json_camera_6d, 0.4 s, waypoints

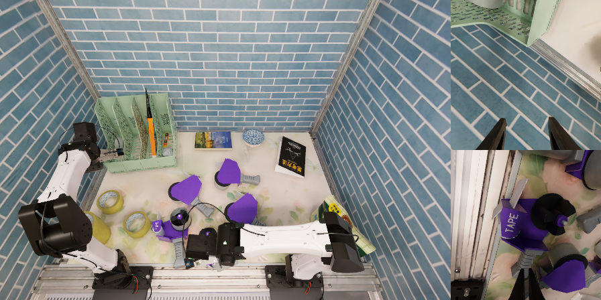R -16 335 694, -9 43 90, -34 -86 38, 5. L -542 46 829, -55 20 81, 30 95 -4, 45. Camera 880, 1 -64 -77
{"right": {"position": [-0.016, 0.335, 0.694], "rotation": [-0.937, 0.268, -0.223, -0.337, -0.861, 0.381], "gripper": 0.005}, "left": {"position": [-0.542, 0.046, 0.829], "rotation": [0.782, -0.220, 0.583, 0.298, 0.954, -0.039], "gripper": 0.045}}

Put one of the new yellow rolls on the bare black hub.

{"right": {"position": [-0.016, 0.335, 0.694], "rotation": [-0.937, 0.267, -0.223, -0.336, -0.861, 0.381], "gripper": 0.004}, "left": {"position": [-0.524, 0.143, 0.739], "rotation": [0.890, -0.265, 0.371, 0.415, 0.810, -0.415], "gripper": 0.045}}
